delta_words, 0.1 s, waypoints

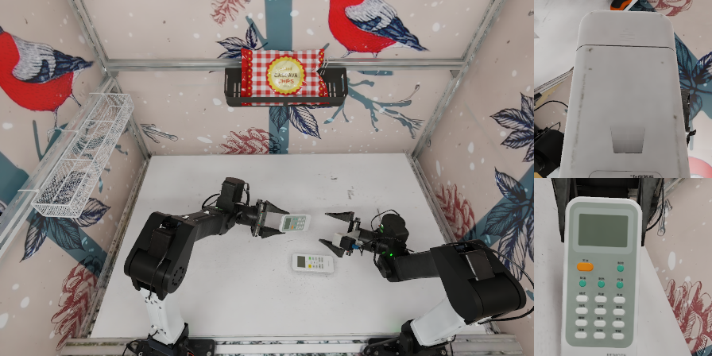R 177 746 432, -91 12 41, 21 -71 67, 79. L 51 743 449, 97 25 -6, 21 -68 70, 55. Camera 885, 0 77 64, 100 0 0

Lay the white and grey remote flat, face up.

R tipaway 0 open 1 L right 1 up 9 near 2 tipaway 1 cw 1 tipright 1 close 13
